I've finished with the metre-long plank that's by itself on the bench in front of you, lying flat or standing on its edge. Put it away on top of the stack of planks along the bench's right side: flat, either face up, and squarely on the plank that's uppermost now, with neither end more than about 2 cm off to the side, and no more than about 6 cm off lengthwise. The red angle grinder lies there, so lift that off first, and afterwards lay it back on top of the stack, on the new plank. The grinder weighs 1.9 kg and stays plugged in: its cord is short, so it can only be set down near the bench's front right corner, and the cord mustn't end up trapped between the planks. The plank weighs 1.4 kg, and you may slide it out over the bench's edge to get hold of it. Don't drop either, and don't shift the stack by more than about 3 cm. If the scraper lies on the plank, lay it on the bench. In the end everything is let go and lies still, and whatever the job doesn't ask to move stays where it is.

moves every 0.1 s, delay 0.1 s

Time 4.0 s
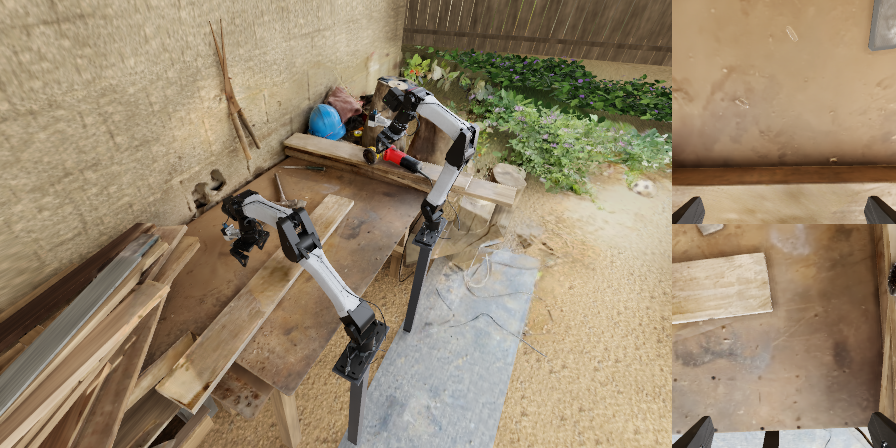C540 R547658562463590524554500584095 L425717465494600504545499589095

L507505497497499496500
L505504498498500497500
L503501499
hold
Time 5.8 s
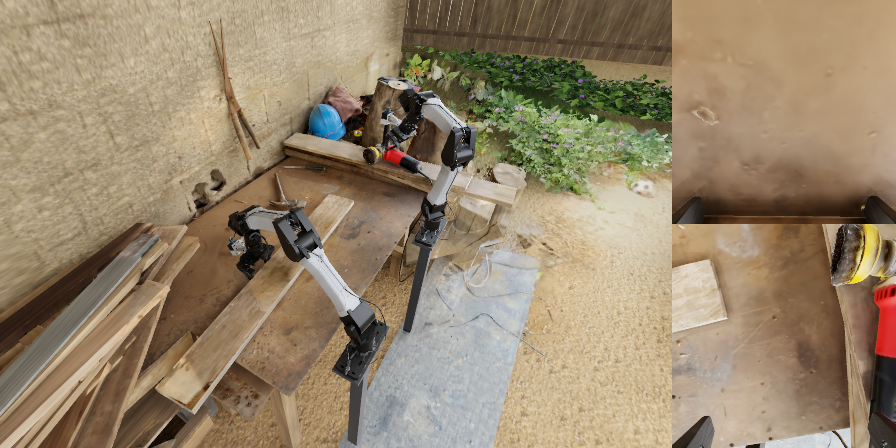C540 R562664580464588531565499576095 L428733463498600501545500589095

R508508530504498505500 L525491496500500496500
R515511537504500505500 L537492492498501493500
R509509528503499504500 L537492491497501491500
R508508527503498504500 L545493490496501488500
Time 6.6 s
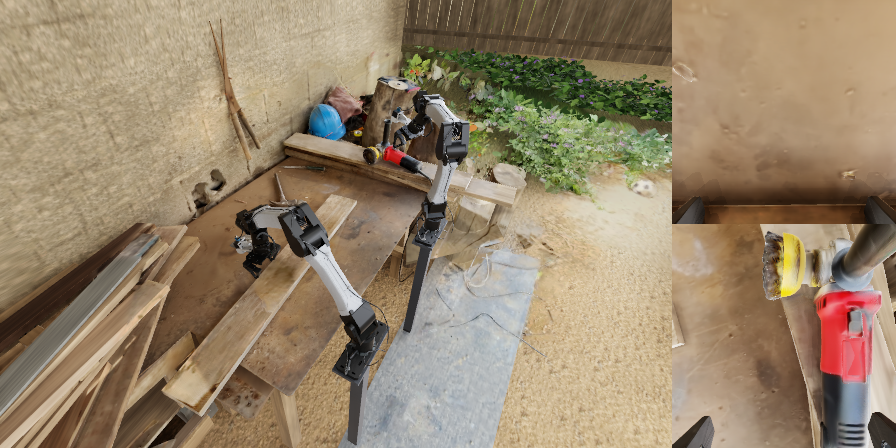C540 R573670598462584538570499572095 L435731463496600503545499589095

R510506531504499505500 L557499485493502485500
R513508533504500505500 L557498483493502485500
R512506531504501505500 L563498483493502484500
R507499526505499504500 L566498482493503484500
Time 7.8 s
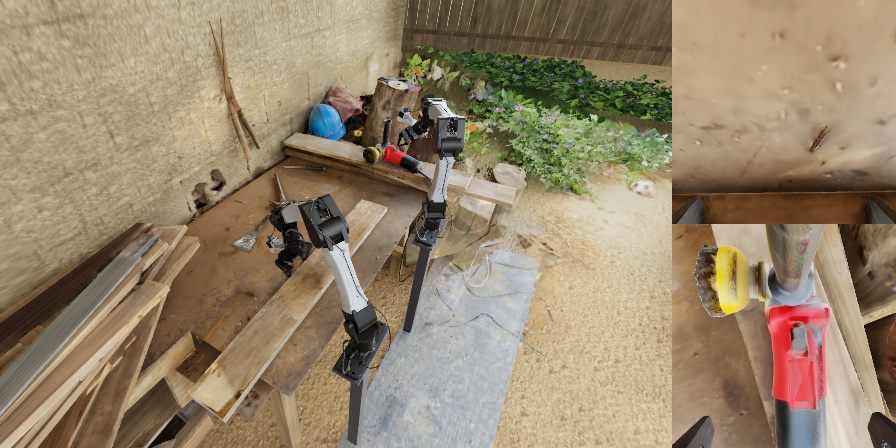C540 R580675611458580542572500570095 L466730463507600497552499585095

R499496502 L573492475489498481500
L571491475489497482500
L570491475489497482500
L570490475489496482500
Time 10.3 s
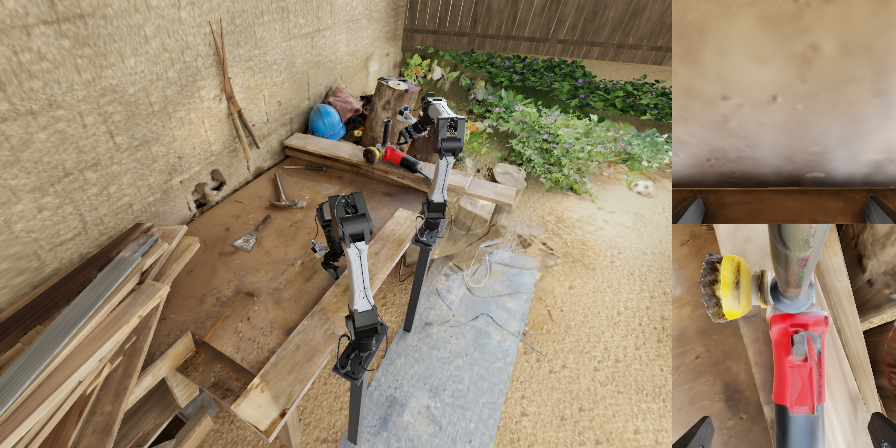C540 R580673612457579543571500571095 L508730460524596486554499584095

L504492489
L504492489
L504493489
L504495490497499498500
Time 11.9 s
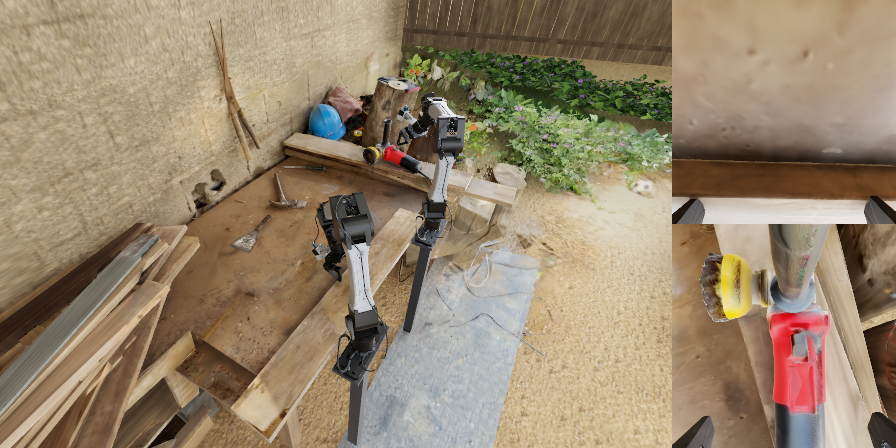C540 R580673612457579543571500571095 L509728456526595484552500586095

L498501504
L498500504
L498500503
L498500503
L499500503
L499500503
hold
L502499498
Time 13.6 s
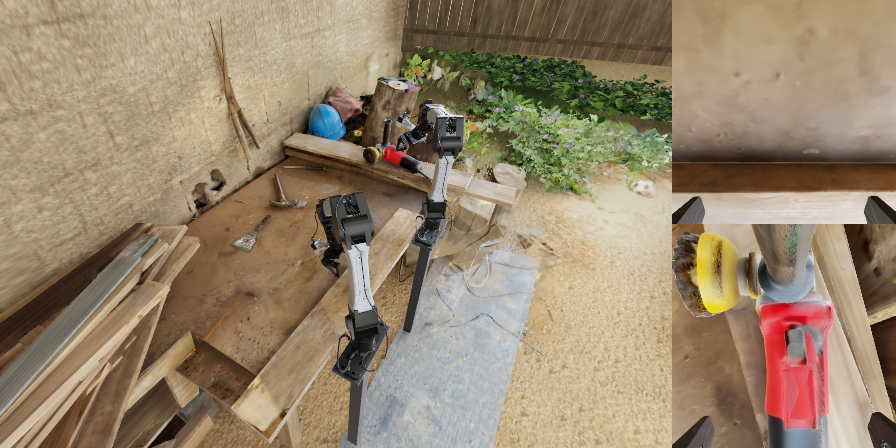C540 R580684614458581542572502570095 L507725460524596487552498585095

R490537521504502500494 L473472480500488502500
R489528519504501501500 L475474479500489502500
R490522515504501501500 L474476476500487503500
R492518511503501501500 L475480473499486503500
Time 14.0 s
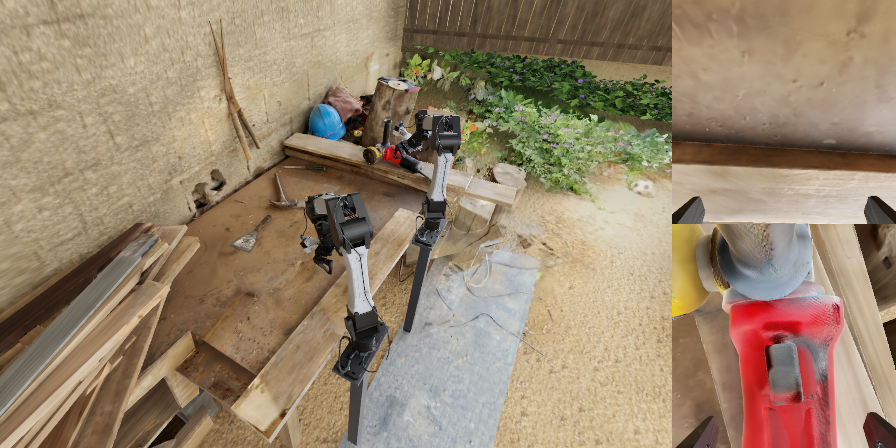C540 R578695619459581542573501568089 L499717457524597492543497590095

R492516508 L472482470498485503500
R493513506501500501491 L472484464497483502500
R495511503501500500491 L473487461497482502500
R496508500 L476489460497483501500
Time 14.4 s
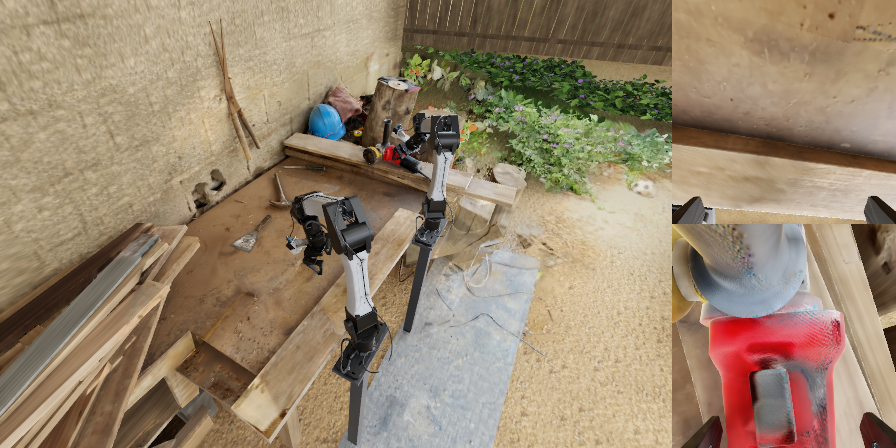C540 R577698622459580544573500568083 L489711450522598497529497596095

R496506499500500500460 L478492459497483501500
R497506499500500500460 L479495458497484500500
R502504503502502499460 L480497456497484500500
R502504504502502499460 L488499468498489499500
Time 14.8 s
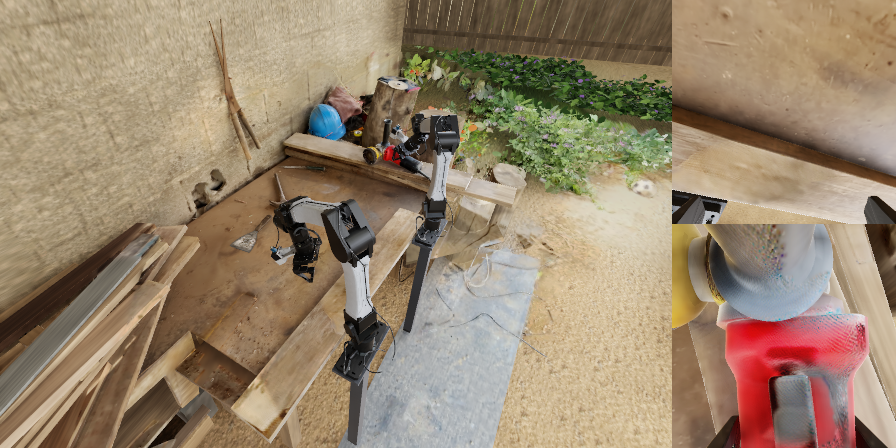C540 R575699621457580542572502570062 L480708438521598500510497599095

R502504504502502499460 L489499468498490499500
R502504504 L487500465498489499500
R502504504 L484500459499487499500
R503504504 L489500467499490500500
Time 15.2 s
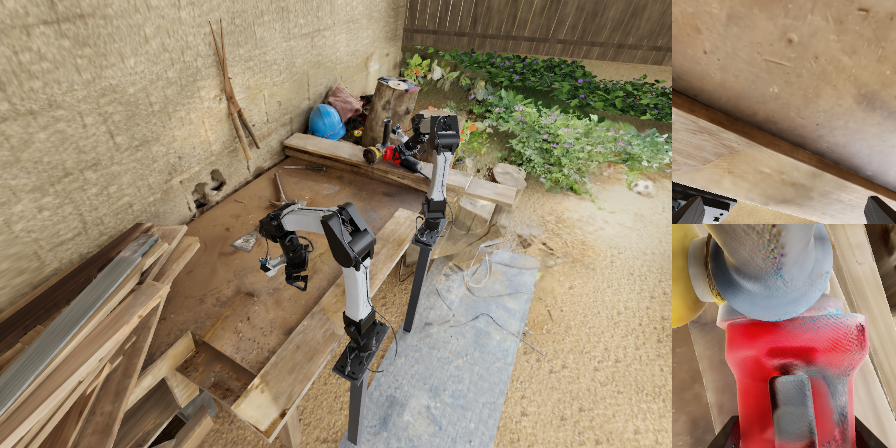C540 R575699621457580542572502570062 L474707429521598503496498600095

R503504504 L490499468499491500500
R502504504 L488499467499491499500
R502504504 L484499460499488499500
R502504504 L488500468499490499500
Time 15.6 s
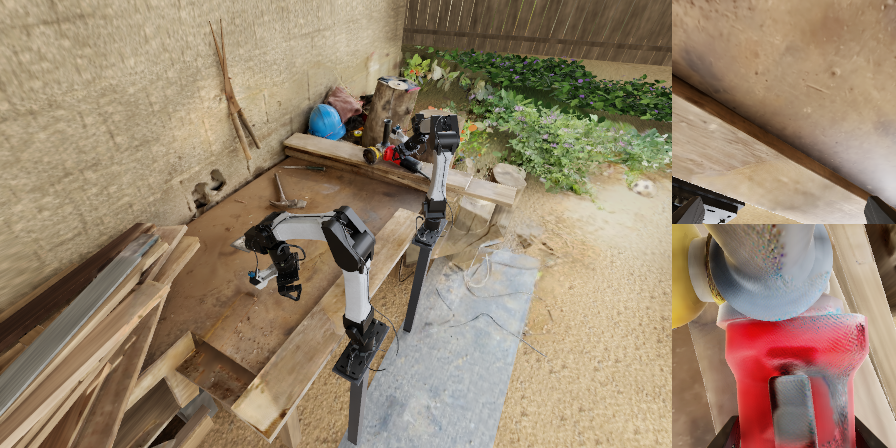C540 R575699621457580542572502570062 L468706419520598506483498598095

R503504504502502499490 L489499470499491499500
R503504504 L487498469499490499500
R502504504 L482497463499488499500
R502504504 L485498471499491500500
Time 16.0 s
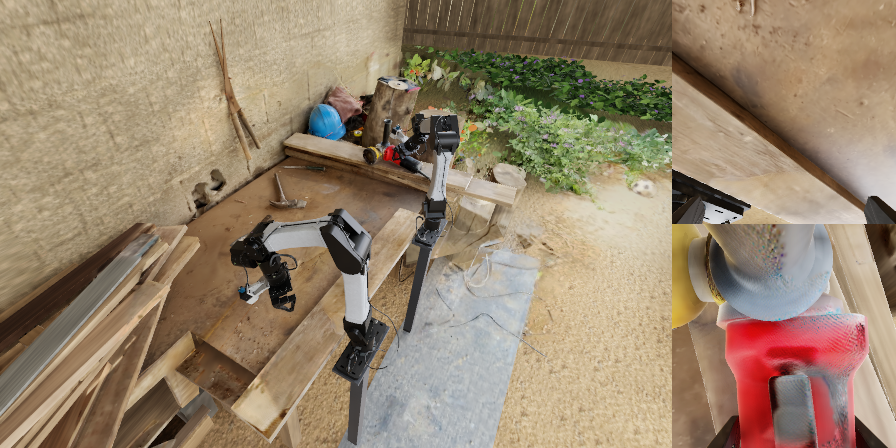C540 R575699621457580542572502570062 L463705408520598508470498595095

R502504504 L488501470499492499500
R502504504 L490504466499491497500
R502504504 L487504459500488497500
R503504504 L490504470500492498500
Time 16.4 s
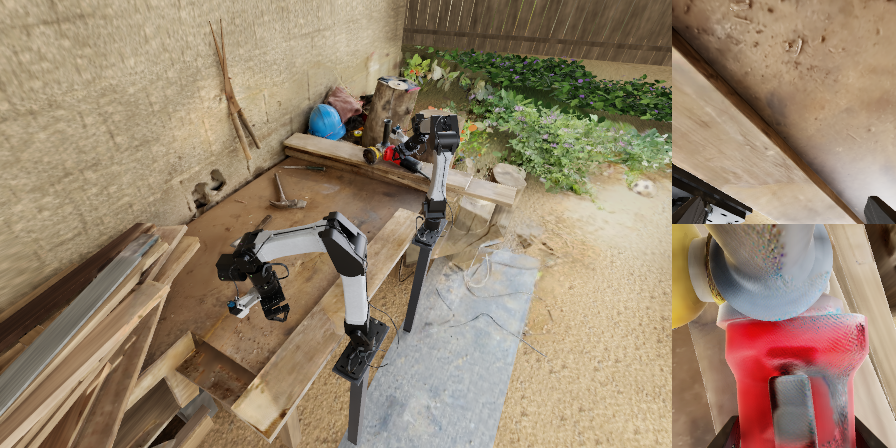C540 R575699621457579543572502570062 L458704398518598511458498591095

R503504504 L494504471500493498500
R502504504 L495505468500493497500
R502504504 L493505459500490497500
R502504504 L495506468500492497500
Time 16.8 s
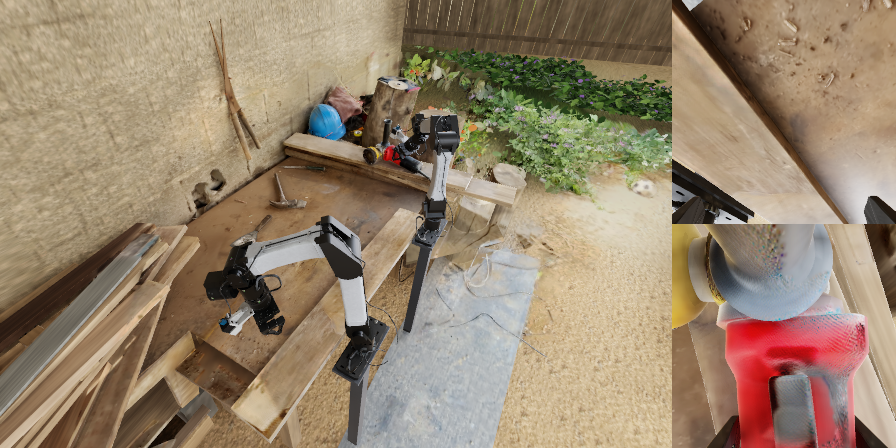C540 R575699621457579543572502570062 L455704388517598513449498586095

R502504504 L496506469500493497500
R502504504 L496505466501493497500
R502504504 L493505459501491497500
R503504504 L496505468501492497500
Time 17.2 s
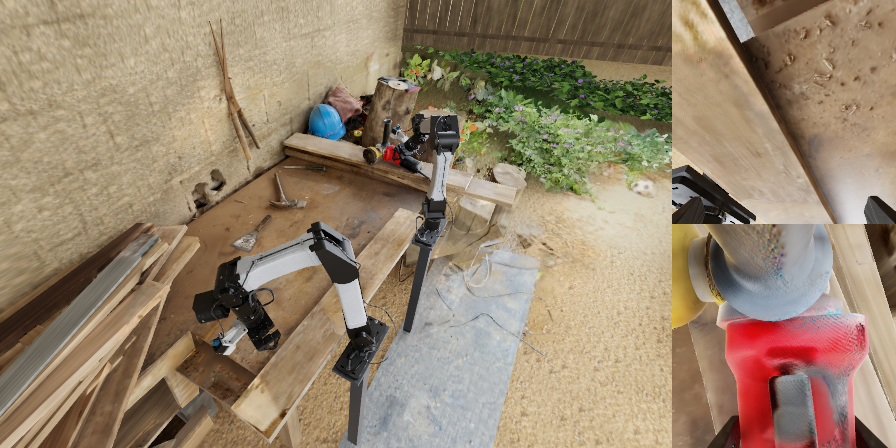C540 R575699621457579543572502570062 L452705377517597515440498580095

R503504504 L498506470501493497500
R503504504 L498506467501493497500
R502504504 L495506459501490497500
R502504504 L497506468501492497500
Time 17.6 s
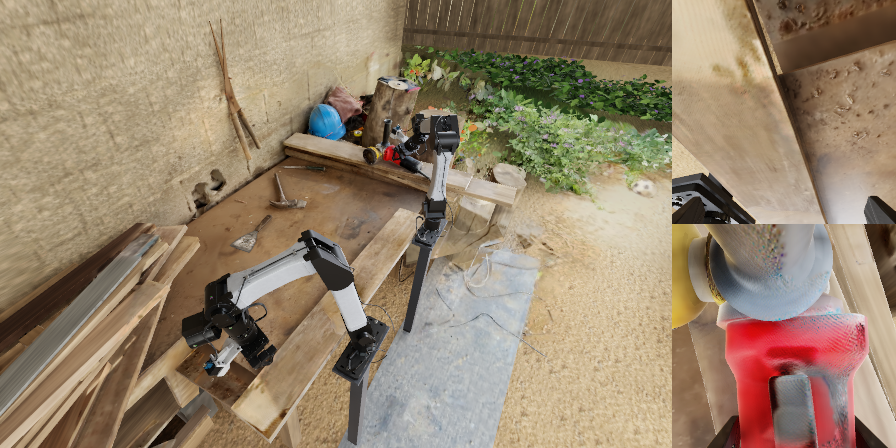C540 R575699621457579543572502570062 L450706366515597517432498574095

R502504504 L498508470501493497500
R502504504 L499509468502493496500
R502504504 L496511461502492496500
R502504504 L496515455502491496488
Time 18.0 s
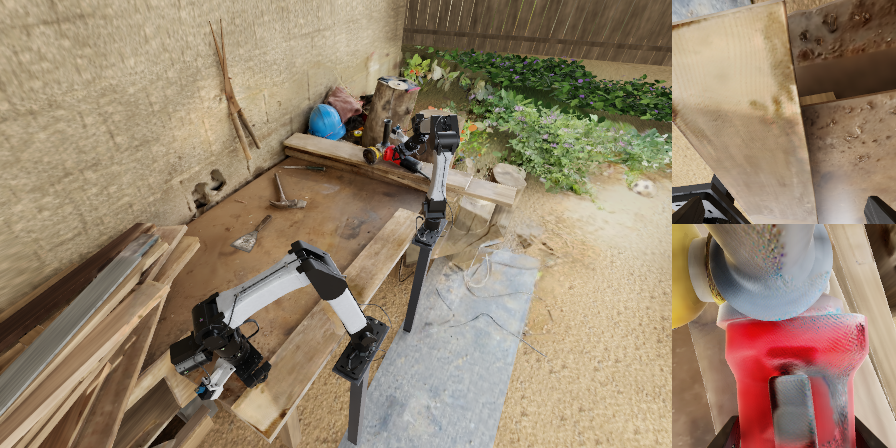C540 R575699621457579543572502570062 L447706355514597519426498567095

R502504504 L497518457502493496488
R502504504 L497518461502495497493
R503504504 L500515475502497497500
R503504504 L501514478502497497490
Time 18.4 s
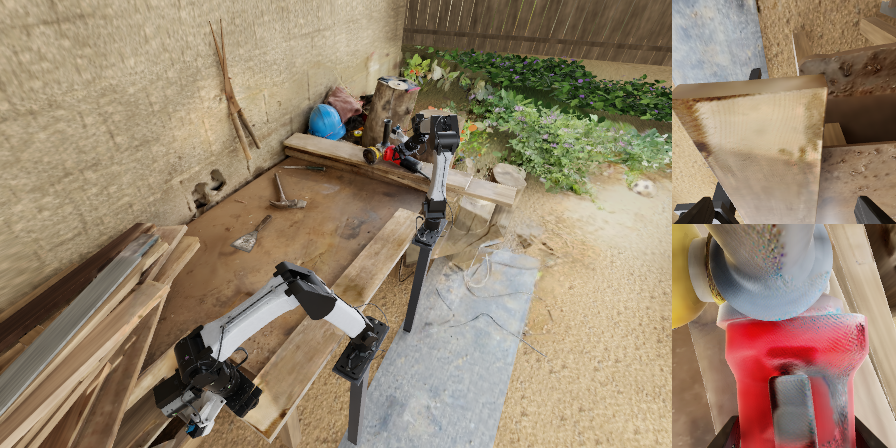C540 R575699621457579543572502570062 L444710340513597521420498560083

R502504504 L501513480502498497490
R502504504 L499514478502497497495
R502504504 L502515480502497497500
R503504504 L503513484502498497500
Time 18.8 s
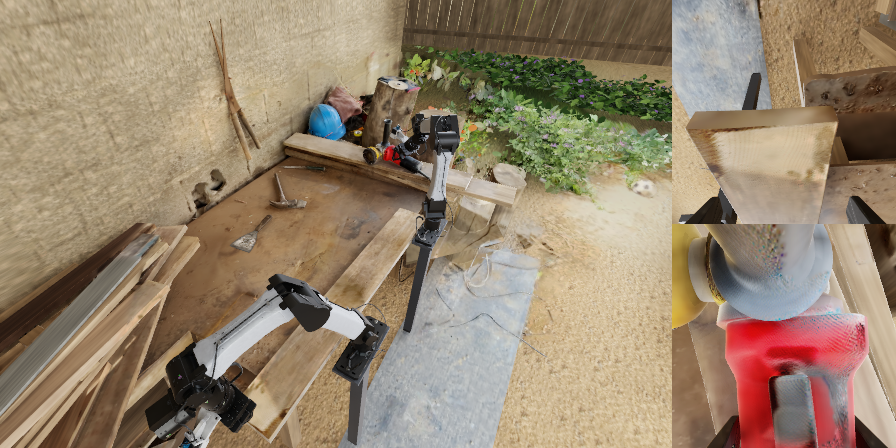C540 R575699621457579543572502570062 L442713334512597522418497558074

R502504504 L503511488502499497500
R502504504 L502510490502499497500
R502504504 L503511491502498497500
R503504504 L504511491502498496500
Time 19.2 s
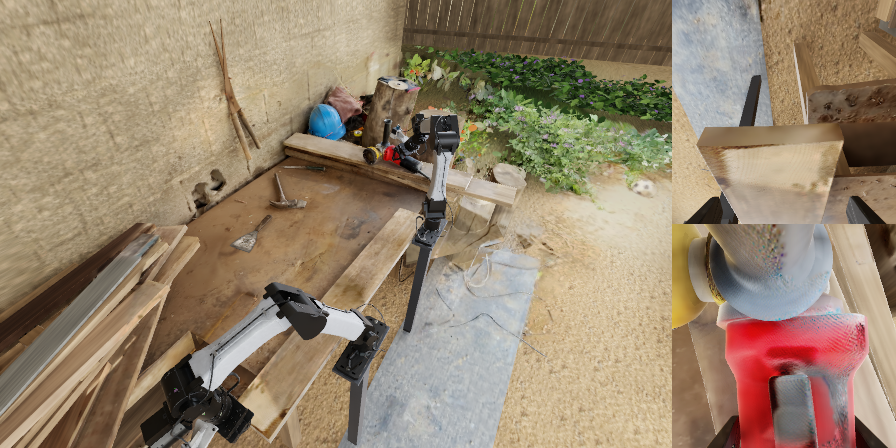C540 R575699621457579543572502570062 L441714330512597522418497557074

R503504504 L504511490502498496500
R502504504 L504511491502498497500
R502504504 L505510494502499497500
R502504504 L506509497502499497500
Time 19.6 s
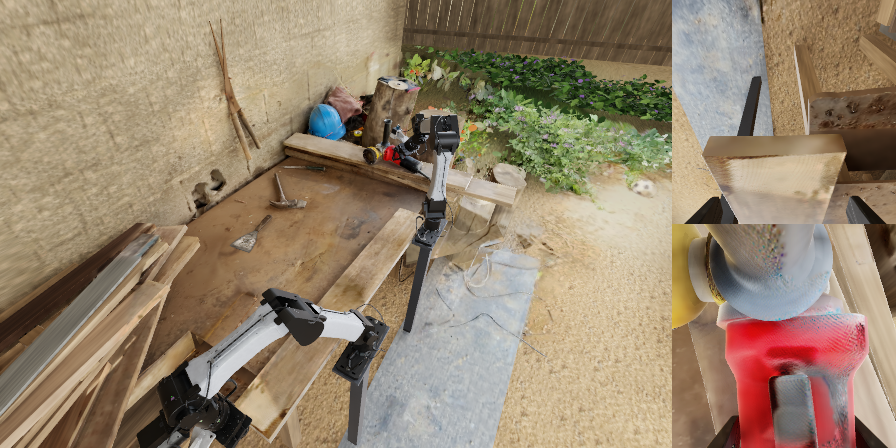C540 R575699621457579543572502570062 L441715327512597523417498555074

R503504504 L505508498502499497500
R503504504 L504508498502499497500
R502504504 L504509498502499497500
R502504504 L505509498501499497500
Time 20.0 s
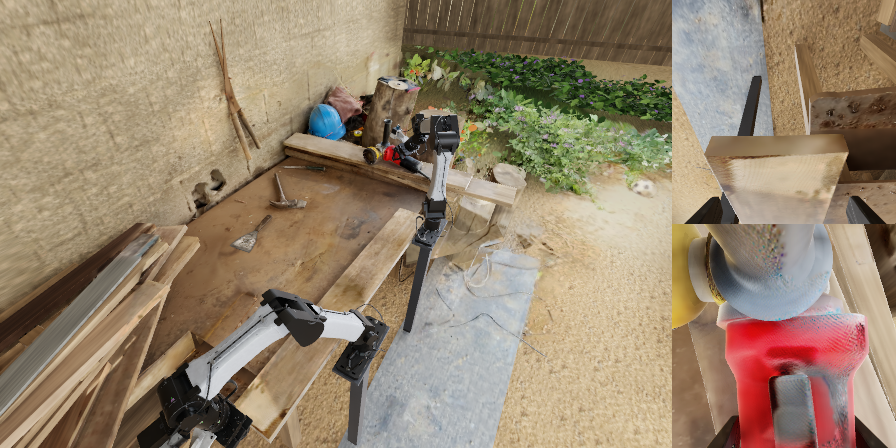C540 R575699621457579543572502570062 L441715327513596523417498555074

R502504504 L505508499
R503504504 L504505500
R502504504 L502504501
R502504504 L502503501
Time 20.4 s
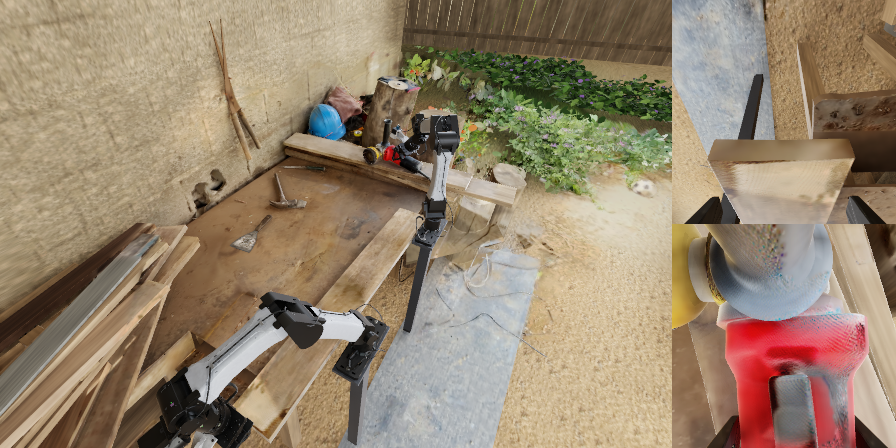C540 R575699621457579543572502570062 L442716326514596523416499555074

R502504504 L501503501
R503504504502502499490 L501502501
R503504504502502499490
R503504504
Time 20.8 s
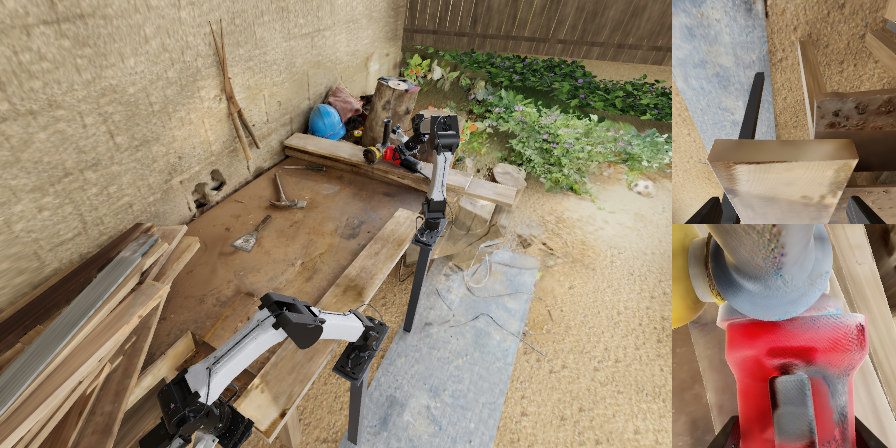C540 R575699621457579543572502570062 L443717327515596524416499555074

R502504504
R502504504
R502504504
R502504504
R502499504 L499506500
R502494504 L500511500
R502482504 L501523501
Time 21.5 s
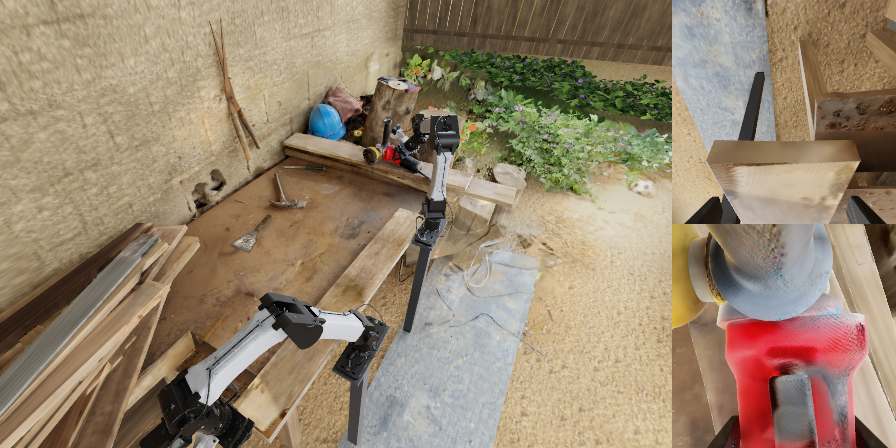C540 R575699621457579543572502570062 L443718327515596524416500555074

R502469504 L500531500
R502457504 L499535500
R502446504503502499490 L496535499
R502442504505501501490 L499526503499500502500
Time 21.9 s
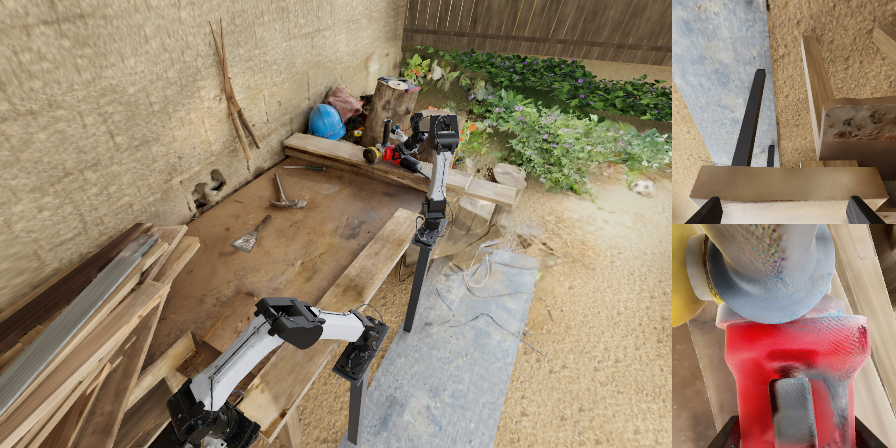C540 R575699620459582539572503569062 L445728329517595526416500555074

R501439505507501502490 L503517508500500501500
R498441508511500504490 L511506519503500498500
R496442511514498505490 L519498529506500495500
R494443514516497506490 L524490536509499493500
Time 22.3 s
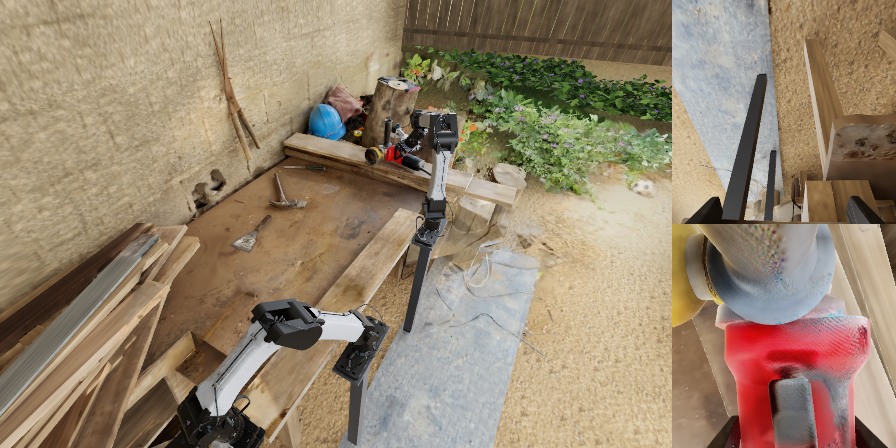C540 R577697618464587533575506566062 L447736329517596524417501556074

R494443514516497506490 L531485543511498492500
R494444515516497506490 L534483547512498492500
R493444515517497506490 L533482547511498493500
R492445516517497507490 L529482544509498494500
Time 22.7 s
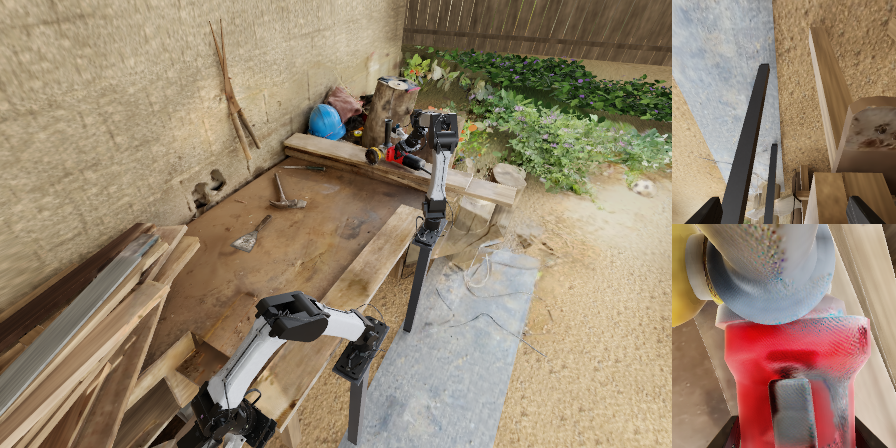C540 R578697617465588532575506565062 L454737336520594527416502555074

R490446519519497507490 L526483541508499496500
R488448520519497508490 L524484538507499497500
R486450520519497508490 L521484534506499497500
R486454518518497508490 L518485530506499497500
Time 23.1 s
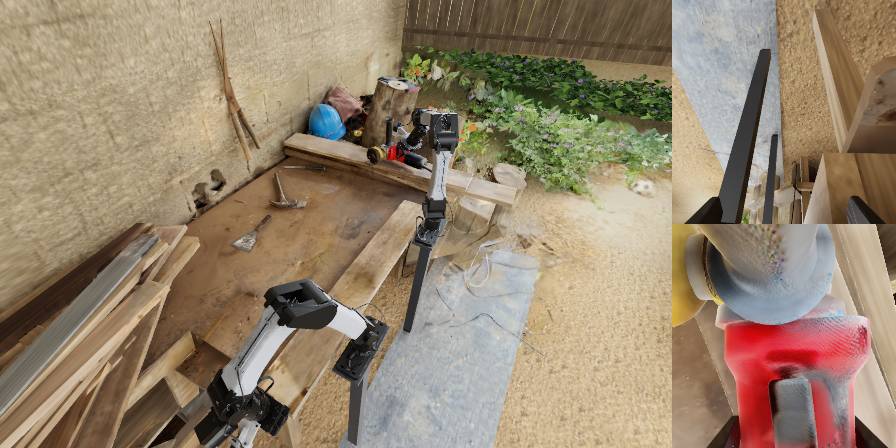C540 R579694617466588532575505566062 L461736343522593529416503554074

R486463515515497508490 L512485524506499498500
R487476513511497507490 L509486520506499498500
R489489512507497506490 L504487515504499499500
R493498511504498504490 L501488511503499500500
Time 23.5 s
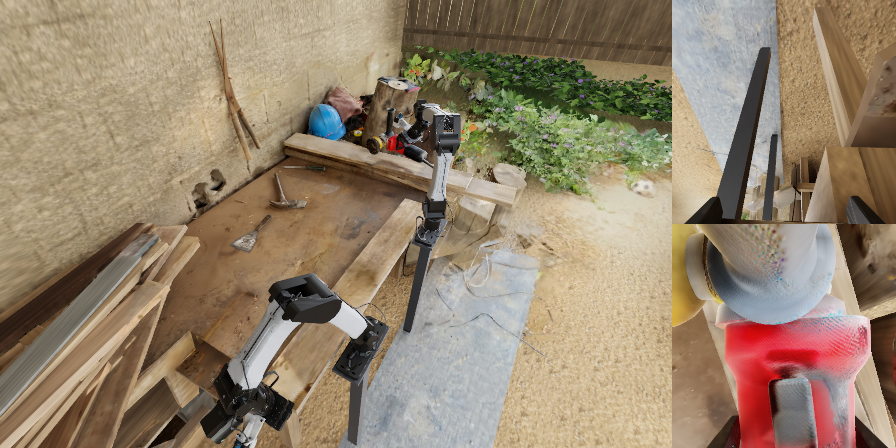C540 R578684619462583542574500567062 L462736345521594528416503554074

R496502509502499502490 L499489508502499501500
R497503509 L497489506501499502500
R498503509 L495489504500499503500
R498503509 L493490502499500504500
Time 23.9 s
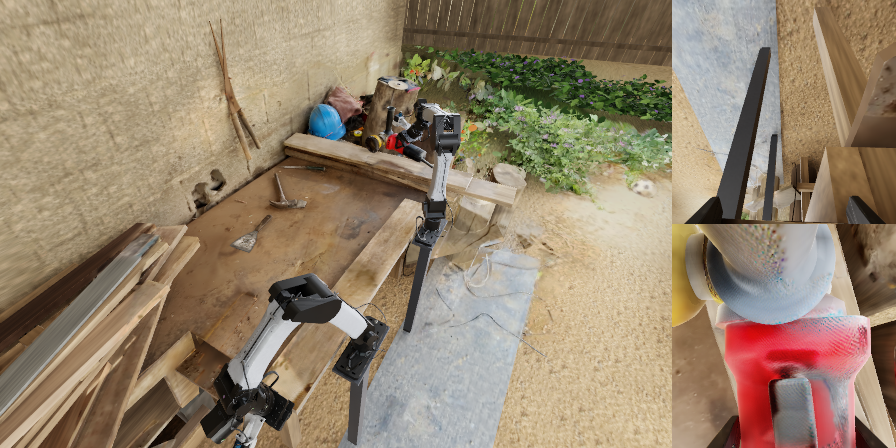C540 R577683619460582542574501568062 L462736345521594528416503554074

R498503509 L491490499498500505500
R499503509 L489491497497500506500
R499502509 L490491497497499506500
R499500508503500500490 L491490498497500505500
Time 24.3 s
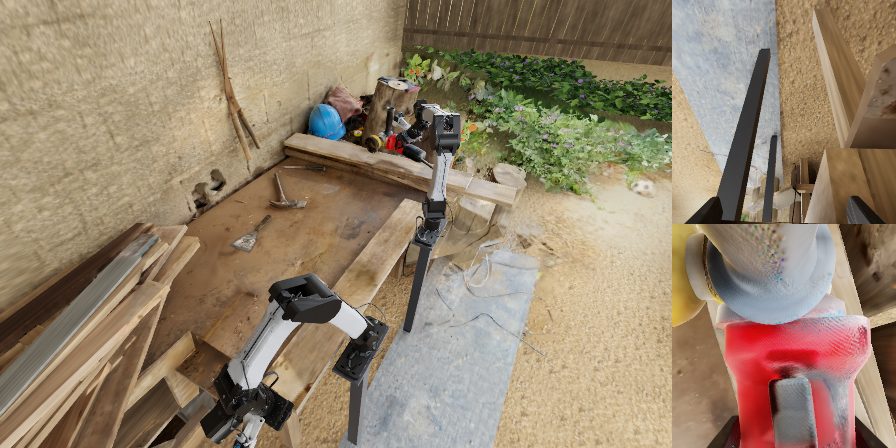C540 R577684619460582541573502568062 L462736344520594528416502554074

R500497508504500500490 L492489499498500504500
R500494507505500500490 L493489500498500504500
R500494507505500500490 L493489500498500504500
R500494507505500500490 L493489500498500504500
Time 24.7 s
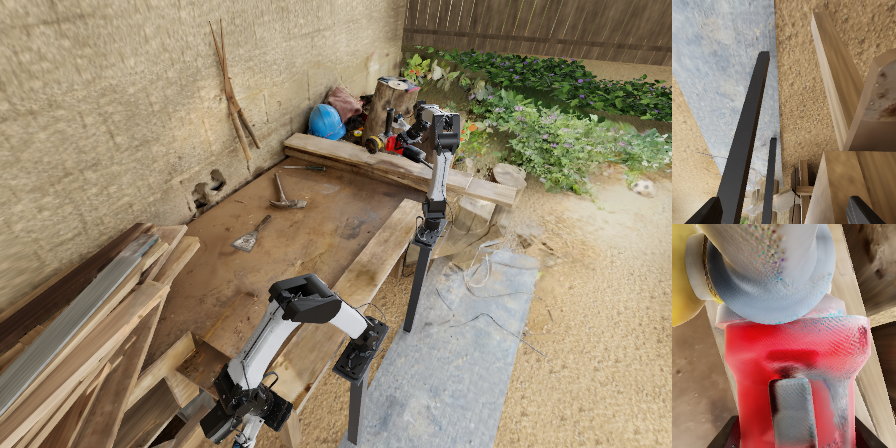C540 R577685620460582540573503568062 L461736344519594527416502554074

R500495506504500500490 L493490500498499504500
R500495506504500500490 L495494501
R500495506504500500490 L497497501
R500495506504500500490
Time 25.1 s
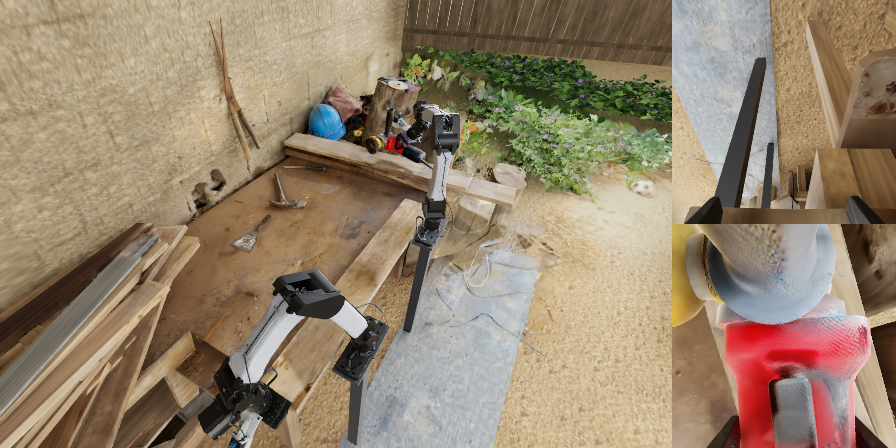C540 R577685620460582541573502568062 L460733344516595525415500553074

R500495506504500500490
R500495506504500500490
R500495506504500500490
R498496503503499500490 L498499497
R496498499502497500490 L496496493
R489499491502493500490 L493487484498500501500
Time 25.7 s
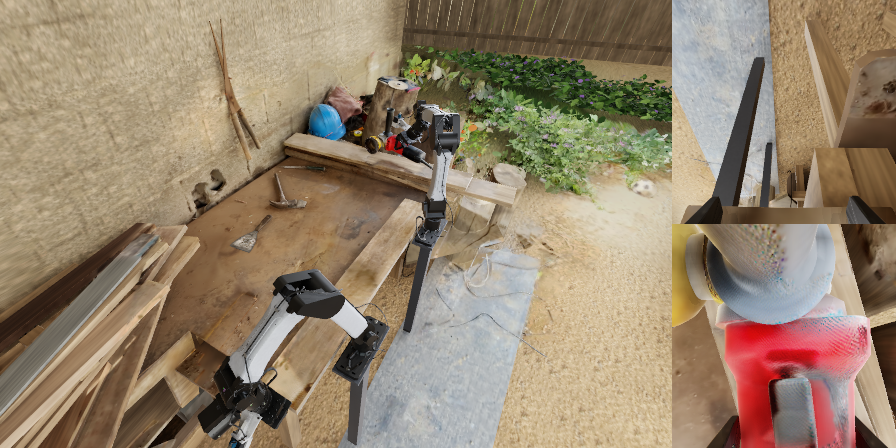C540 R577685620460582541573502568062 L459733344515596525415500553074

R483499484501489501490 L491478475497499501500
R478500476501485501490 L496470474495499501500
R475501469499483502490 L504466474494498501500
R475502464498483502490 L511465477494499500500
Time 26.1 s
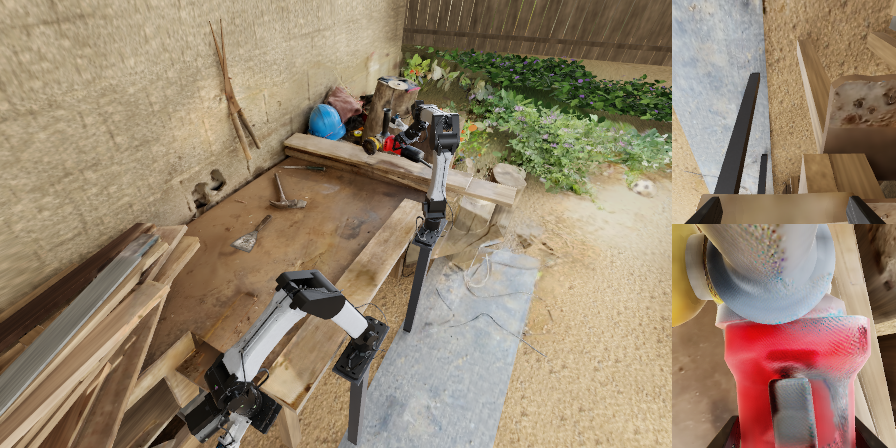C540 R573685619457582539567500574062 L454726337509597521414497551074

R477503460497483503490 L511459476492499501508
R478503458496483503490 L509455474490499503508
R479504458496483503490 L509455474489499503505
R484505464495487503490 L510467481492500501500
